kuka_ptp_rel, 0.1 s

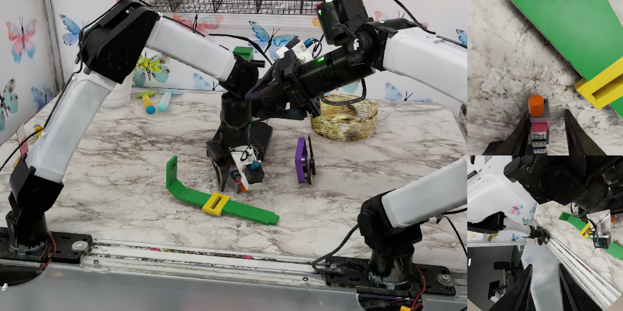R joints 35 47 49 -42 -40 42, 122 -78 252, 8 87 -49, 29 -49 -82, 38. L joints -53 127 95 -60 1 97, 249 -19 14, -2 2 -100, -50 87 2, 45. Camera -722 -154 617, 87 12 -48, 14 -99 0

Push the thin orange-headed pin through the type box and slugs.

R: GRIP(38.3)
L: PTP_REL {A1 0.03, A2 -0.58, A3 1.41, A4 -2.16, A5 0.05, A6 0.04}
L: GRIP(45.8)
